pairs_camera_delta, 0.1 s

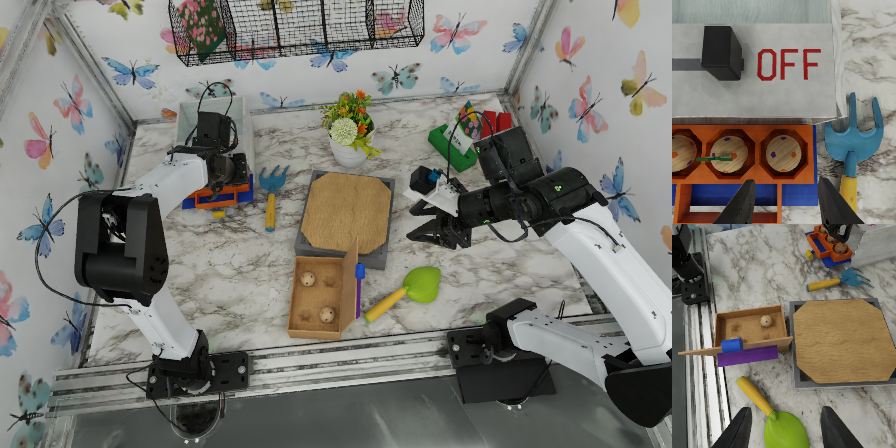R 141 -1 692, -72 21 66, 21 -84 50, 49. L -248 -122 944, -4 -6 100, 99 -12 4, 44. Camera 860, -3 -51 -86

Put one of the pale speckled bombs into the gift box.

R: position x=-1 y=-2 z=-3 rotation rx=+0.6 ry=-0.4 rz=+0.0 grip=+1 | L: position x=-1 y=-3 z=+14 rotation rx=+1.2 ry=-0.1 rz=+0.0 grip=+1
